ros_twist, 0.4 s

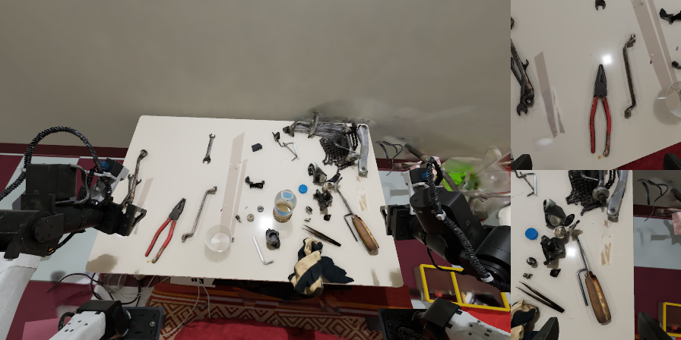R 240 -287 247, 65 2 -76, 6 -100 3, 60. L 247 356 234, 48 -24 -85, -37 -93 6, 94. Camera 20 47 823, 49 0 -87, 1 -100 1

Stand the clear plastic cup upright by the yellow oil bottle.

right_twist: {linear: {x: -0.021, y: 0.100, z: -0.042}, angular: {x: -0.01, y: -0.19, z: 0.00}}
right_gripper: {position: 0.059}
left_twist: {linear: {x: -0.015, y: -0.067, z: -0.052}, angular: {x: -0.06, y: -0.08, z: -0.31}}
left_gripper: {position: 0.094}
